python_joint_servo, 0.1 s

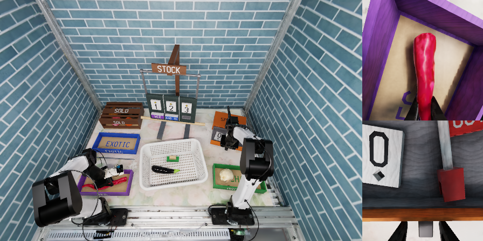R joints -6 107 70 -41 2 11, 378 -346 43, 20 -5 -98, -28 -96 -1, 41. L joints 22 79 36 -57 15 91, 157 320 32, -5 -29 -95, -93 -34 15, 16. Camera -126 -51 893, 64 -1 -76, -1 -100 1
right.servo_j([-0.097, 1.870, 1.230, -0.724, 0.033, 0.184])
right.gripper.move(0.041)
left.servo_j([0.380, 1.375, 0.631, -0.987, 0.257, 1.588])
left.gripper.move(0.016)

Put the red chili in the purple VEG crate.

right.servo_j([-0.100, 1.889, 1.219, -0.721, 0.035, 0.180])
right.gripper.move(0.040)
left.servo_j([0.380, 1.382, 0.618, -0.969, 0.260, 1.588])
left.gripper.move(0.011)
